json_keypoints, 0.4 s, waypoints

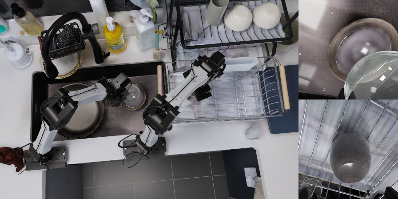R 219 -474 337, 0 4 -100, -94 -35 -1, 94. L 261 -136 140, 6 -19 -98, 49 -85 19, 6. Camera -105 -261 1447, 26 -1 -97, -9 -100 -2
{"right": {"points": [219.3, -478.7, 457.2, 271.8, -453.9, 337.9, 165.6, -493.9, 336.8]}, "left": {"points": [254.2, -114.0, 257.3, 267.7, -147.4, 142.1, 255.2, -125.5, 137.2]}}

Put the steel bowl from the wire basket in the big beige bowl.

{"right": {"points": [217.0, -479.4, 462.3, 269.7, -459.2, 341.9, 162.2, -498.4, 342.7]}, "left": {"points": [253.0, -118.5, 251.5, 268.2, -145.9, 135.2, 258.4, -128.8, 131.7]}}
